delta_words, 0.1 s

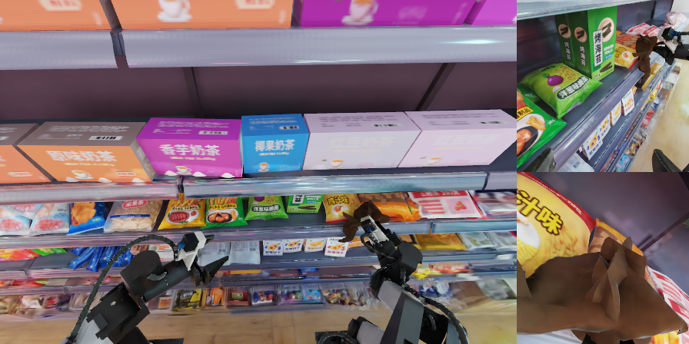R 411 665 384, 11 12 99, 72 -69 0, 13. L -115 571 249, 78 19 60, 61 -1 -79, 75. Camera 731, 0 73 69, 100 0 0

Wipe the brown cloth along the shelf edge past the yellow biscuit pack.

R right 32 up 9 away 6 tipaway 1 ccw 2 tipright 1 close 5 L right 0 open 1
